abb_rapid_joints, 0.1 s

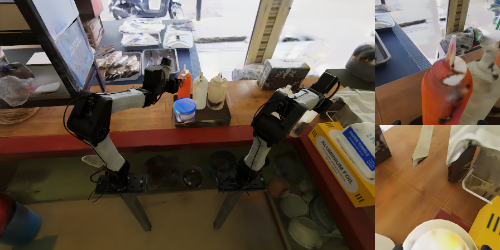R joints -52 84 65 -15 0 0, 275 -611 217, 51 -65 -57, -79 -62 0, 64. L joints -28 86 55 15 2 -3, 421 32 240, 84 -47 -28, -48 -88 6, 62. Camera -342 -4 796, 65 -3 -76, -3 -100 1
T_ROB_R: MoveAbsJ [-52.1,84.4,64.7,-15.2,0.2,-0.2], vmax, fine, tool0;
T_ROB_R: g_MoveTo 64.4;
T_ROB_L: MoveAbsJ [-27.9,86.4,55.2,15.2,1.7,-3.3], vmax, fine, tool0;
T_ROB_L: g_MoveTo 61.6;

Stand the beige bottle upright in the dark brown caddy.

T_ROB_R: MoveAbsJ [-51.7,85.4,62.1,-11.4,0.6,-0.3], vmax, fine, tool0;
T_ROB_R: g_MoveTo 63.6;
T_ROB_L: MoveAbsJ [-25.3,78.7,55.8,5.3,11.4,1.4], vmax, fine, tool0;
T_ROB_L: g_MoveTo 62.2;
